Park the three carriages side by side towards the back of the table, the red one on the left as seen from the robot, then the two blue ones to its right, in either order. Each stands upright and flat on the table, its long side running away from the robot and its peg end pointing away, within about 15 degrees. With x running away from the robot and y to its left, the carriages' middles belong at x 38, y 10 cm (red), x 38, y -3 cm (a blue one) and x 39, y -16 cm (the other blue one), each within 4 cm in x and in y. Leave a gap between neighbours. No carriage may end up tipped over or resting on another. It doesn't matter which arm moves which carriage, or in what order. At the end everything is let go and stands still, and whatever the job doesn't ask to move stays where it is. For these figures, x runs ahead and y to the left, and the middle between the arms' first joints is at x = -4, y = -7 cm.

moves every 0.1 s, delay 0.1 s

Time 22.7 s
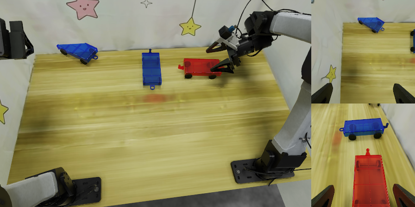C562 R557635368418556495497505600092 L425582321496587550599498512092

R498502503502500505500
R498500502501500504500
R499497502501500504500
R499496503501500504500
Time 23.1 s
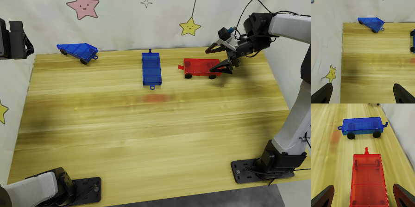C562 R557637368417556495497504600092 L425582321496587550599498512092

R499496503501500504500
R499496503502500504500
R499495503501501504500
R499495503501501503500
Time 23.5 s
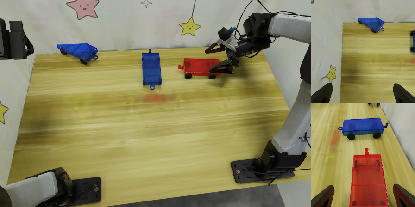C562 R557637368417555495496504600092 L425582321496587550599498512092

R500497502
hold
hold
hold
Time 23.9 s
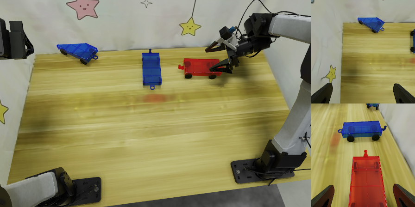C562 R557636369415553496497503600092 L425582321496587550599498512092

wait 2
R500510500
R501518500
R501524498
R501525497497499500500
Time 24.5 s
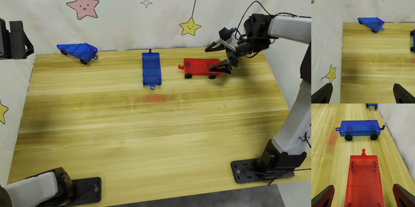C562 R557638370415553497497500600092 L425582321496587550599498512092

R501517497
R500513499
R500510500
R499512500
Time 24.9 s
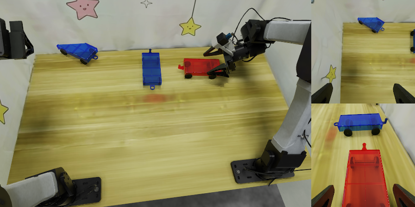C562 R557643370415553496497502600092 L425582321496587550599498512092

R498512500
R498512499
R498512499
R498511498
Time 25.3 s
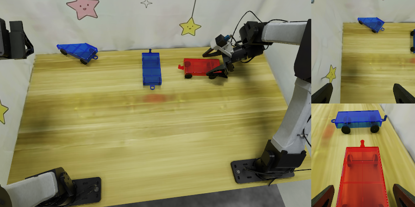C562 R557646371415553496497501600092 L425582321496587550599498512092

R498508497
R498506497
R498504497
R498504497
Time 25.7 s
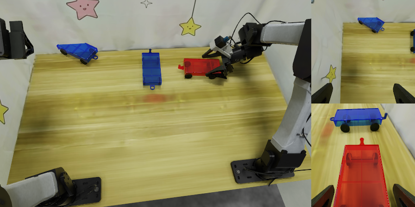C562 R557647371415553496497502600092 L425582321496587550599498512092

R498504497
R498504497
R498503497
R498502498
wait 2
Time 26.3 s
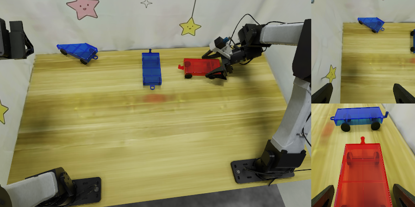C562 R557648371415553496497503600092 L425582321496587550599498512092

hold
R500500500500500500460
R500500500500500500460
R500500500500500500460
R500500500500500500460
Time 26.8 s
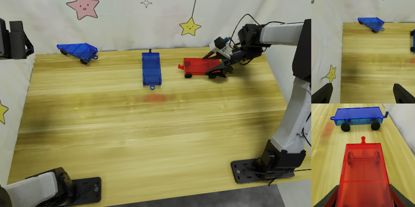C562 R557648371415553496497503600071 L425582321496587550599498512092

R500500500500500500460
R500500500500500500460
R500477500
R500453500
R500454504
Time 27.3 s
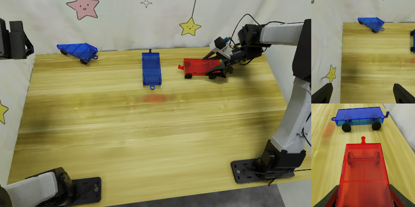C562 R557648369415553493497507600071 L425582321496587550599498512092

R500460512509500500490
R500470510509500500490
R500477506507500500490
R500477506506500500490
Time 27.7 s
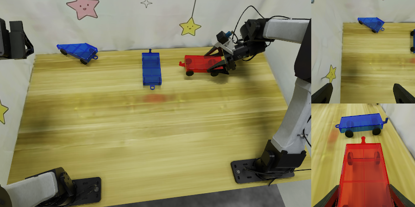C562 R557643370415553493497508600071 L425582321496587550599498512092

R500477506506500500490
R500480506506500500490
R500486504505500500490
R500494501
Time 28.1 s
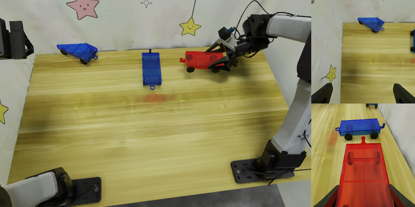C562 R557638371415553496497503600071 L425582321496587550599498512092

hold
hold
hold
R485492499500507499490
R471483498500514499490
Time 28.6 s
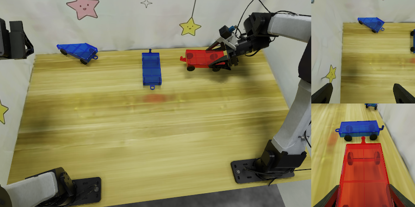C562 R557636372415553498497500600071 L425582321496587550599498512092

R459483490494521500490
R456491485487525501490
R473508485480522500490
R476519487478524499490
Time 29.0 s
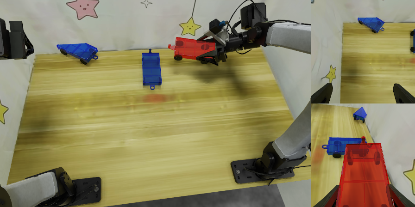C562 R543627372414549516511486598071 L425582321496587550599498512092

R473520493484526499490
R478516494487522498490
R476514493487524498490
R474514498490527498490
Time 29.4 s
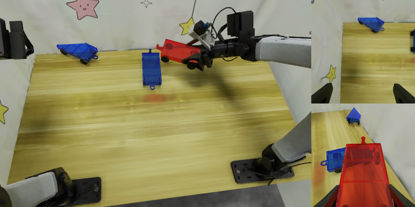C562 R532628369417550526527495596071 L425582321496587550599498512092

R482515499491524498490
R480515499491525498490
R478514502494528498490
R484512503495524498490
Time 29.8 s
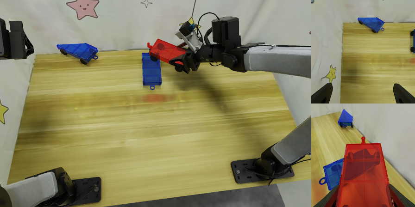C562 R522629367423551538544499590071 L425582321496587550599498512092

R482514502495526498490
R480514505496529498490
R485514506497525498490
R480514508498526498490
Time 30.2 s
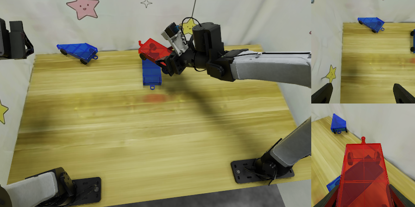C562 R511628364431552550559501581071 L425582321496587550599498512092

R476512512499529498490
R483511513500526498490
R481512509499526498490
R479513510499529497490
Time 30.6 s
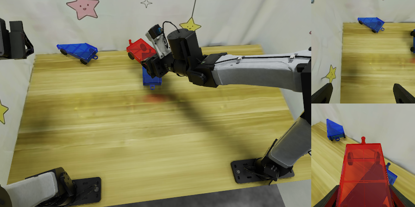C562 R501628362440553560572502570071 L425582321496587550599498512092

R484512511500526498490
R480511507501526499490
R479511508501529499490
R484510510502525499490
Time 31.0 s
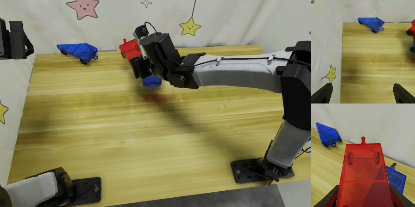C562 R492629362454556569584501555071 L425582321496587550599498512092

R480513507503526500490
R478514507503528499490
R483513508504525500490
R482520504504524500490
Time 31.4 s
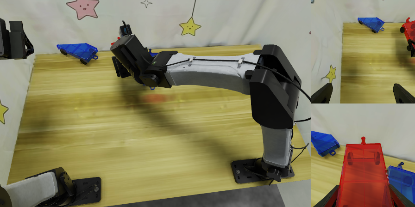C562 R481630362469557576592500538071 L425582321496587550599498512092

R483525505504525500490
R482526507505525500490
R490532504505519501490
R498531505506515501490
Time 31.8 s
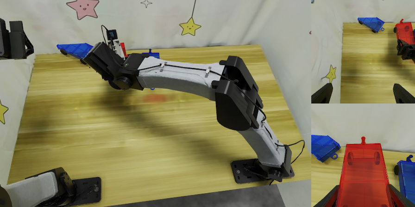C562 R473635361483558579598499522071 L425582321496587550599498512092

R504529506506511500490
R504526507505509499490
R504526505505508498490
R504526504504507497490
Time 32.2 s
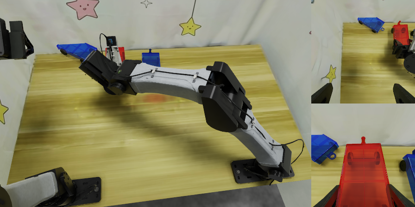C562 R472640361487557581599502515071 L425582321496587550599498512092

R504525503504506497490
R504523503505506497490
R503522503505506497490
R504523502504506496490
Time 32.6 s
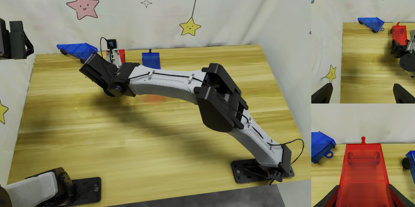C562 R471643362488557581599502513071 L425582321496587550599498512092

R504521502504505496490
R505518502504505496490
R506516502504505496490
R506516502504505496490
